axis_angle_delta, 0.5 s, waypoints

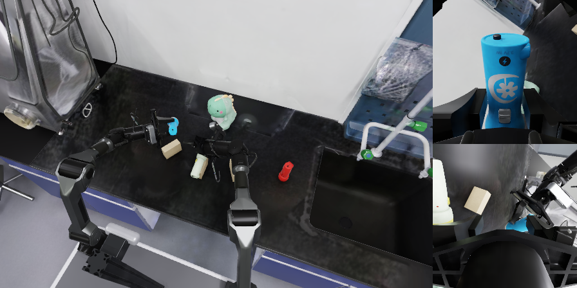R 442 54 224, 8 88 -47, -20 48 86, 70. L 507 177 220, 66 -73 -16, -49 -26 -83, 38. Camera -68 -240 1154, 50 19 -84, 35 -94 0

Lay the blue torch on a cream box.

right position: 1.4 3.6 3.9; rotation: 0.54 0.79 -0.30 40.4; gripper: 7.0
left position: -2.0 -3.9 1.5; rotation: 0.45 -0.71 -0.55 13.2; gripper: 0.0
